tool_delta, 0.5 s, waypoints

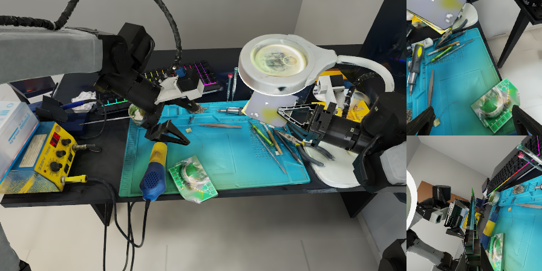R 165 384 408, -87 0 49, 22 90 38, 9. L -33 410 402, 75 65 -8, -17 8 -98, 92. Camera 551, 0 74 67, 100 0 0

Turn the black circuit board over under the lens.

R502477507502495555494 L500500500500500500501
